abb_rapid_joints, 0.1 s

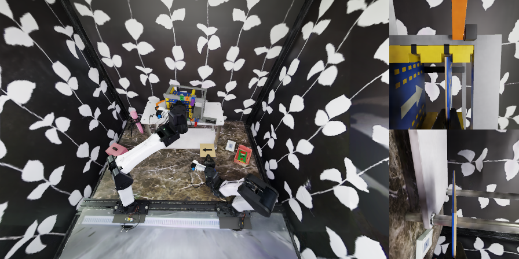R joints 50 79 11 56 48 -81, 288 -156 131, 99 2 -15, 15 0 99, 3. L joints -51 106 113 -6 -60 -89, 424 31 467, 99 17 0, 0 1 100, 3. Camera -125 -57 908, 64 0 -77, 2 -100 2
T_ROB_R: MoveAbsJ [50.2,79.1,10.8,56.3,48.1,-81.1], vmax, fine, tool0;
T_ROB_R: g_MoveTo 2.8;
T_ROB_L: MoveAbsJ [-51.0,105.8,113.5,-6.2,-60.1,-88.6], vmax, fine, tool0;
T_ROB_L: g_MoveTo 3.0;

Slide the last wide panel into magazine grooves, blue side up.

T_ROB_R: g_MoveTo 0.0;
T_ROB_L: MoveAbsJ [-50.7,106.8,114.5,-6.0,-59.7,-88.4], vmax, fine, tool0;
T_ROB_L: g_MoveTo 0.8;
